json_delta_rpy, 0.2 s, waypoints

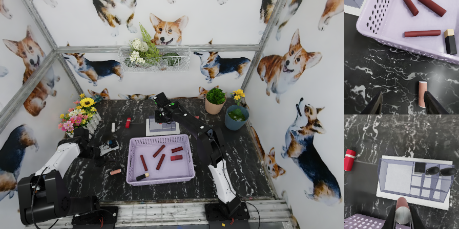R 466 2 135, 46 26 -85, 20 -96 -18, 19. L 251 252 101, 22 -55 -81, -94 -35 -2, 57. Camera -129 -44 889, 64 -2 -77, -3 -100 0

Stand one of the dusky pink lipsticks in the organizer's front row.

{"right": {"position": {"x": 7.9, "y": -17.5, "z": -4.3}, "rotation": {"roll": -9.5, "pitch": -4.4, "yaw": -1.1}, "grip": 0.06}, "left": {"position": {"x": -31.9, "y": 15.3, "z": -17.2}, "rotation": {"roll": 3.6, "pitch": 2.0, "yaw": -1.9}, "grip": 0.61}}
